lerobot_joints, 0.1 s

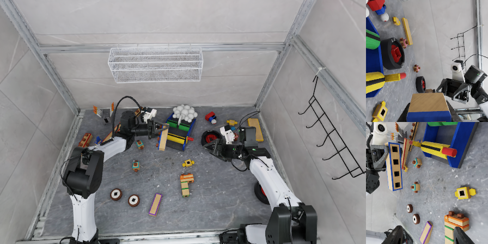R joints 0 79 57 -30 -49 28, 334 -177 190, 40 75 -52, 4 -58 -81, 54. L joints -16 124 82 25 66 -64, 463 10 176, 13 -99 -11, -17 -13 98, 31. Camera -67 -30 912, 61 -4 -79, -5 -100 2
{"right_j1.pos": 0.3, "right_j2.pos": 79.0, "right_j3.pos": 56.9, "right_j4.pos": -29.9, "right_j5.pos": -49.0, "right_j6.pos": 27.8, "right_grip.pos": 60, "left_j1.pos": -16.5, "left_j2.pos": 123.6, "left_j3.pos": 81.8, "left_j4.pos": 25.2, "left_j5.pos": 65.6, "left_j6.pos": -63.9, "left_grip.pos": 34}

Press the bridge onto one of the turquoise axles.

{"right_j1.pos": -2.8, "right_j2.pos": 77.6, "right_j3.pos": 61.7, "right_j4.pos": -50.1, "right_j5.pos": -38.1, "right_j6.pos": 14.9, "right_grip.pos": 62, "left_j1.pos": -14.7, "left_j2.pos": 116.7, "left_j3.pos": 78.1, "left_j4.pos": 13.9, "left_j5.pos": 58.9, "left_j6.pos": -44.6, "left_grip.pos": 0}
